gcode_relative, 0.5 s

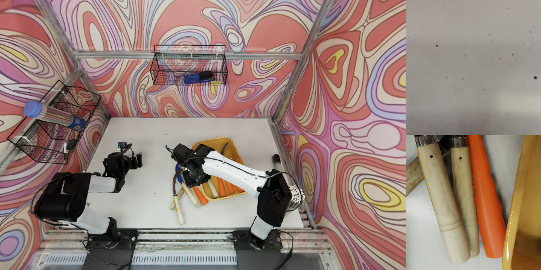R 196 -44 163, 12 7 -99, 37 -93 -2, 32. L 383 307 85, 89 4 -45, 4 -100 0, 93. Camera -139 -72 883, 64 0 -77, 0 -100 0

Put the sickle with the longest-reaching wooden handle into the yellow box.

T1 G91 G1 X-36.0 Y31.3 Z5.0 A1.5 B-0.5 C-0.7 S33.7
